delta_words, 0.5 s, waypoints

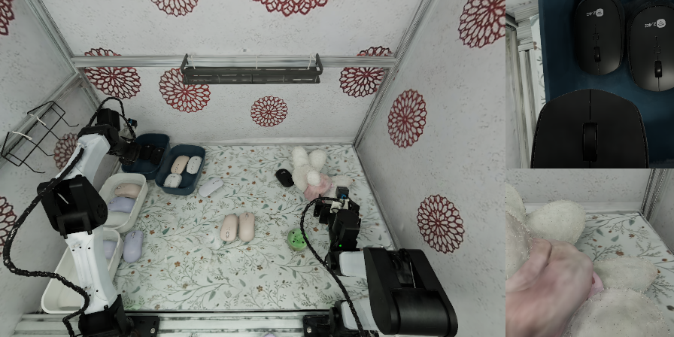R 281 673 422, 18 24 95, 98 -7 -16, 91. L -495 657 630, -19 84 50, 95 29 -13, 59. Camera 796, 0 77 64, 100 0 0

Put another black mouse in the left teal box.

R right 0 tipaway 0 L left 10 down 8 away 6 ccw 3 tipleft 1 close 14
